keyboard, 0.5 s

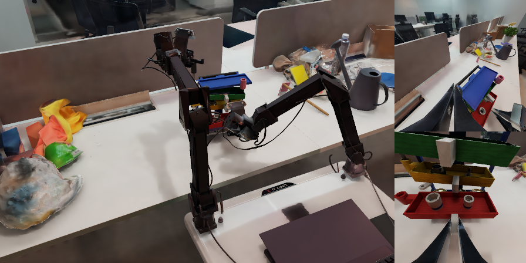R 134 822 1142, -25 44 86, 96 0 28, 12. L -20 571 1230, 47 31 83, 87 -1 -49, 0. Camera 930, 0 60 80, 100 0 0

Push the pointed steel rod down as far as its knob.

R> a2 f3 w17 e1 x12
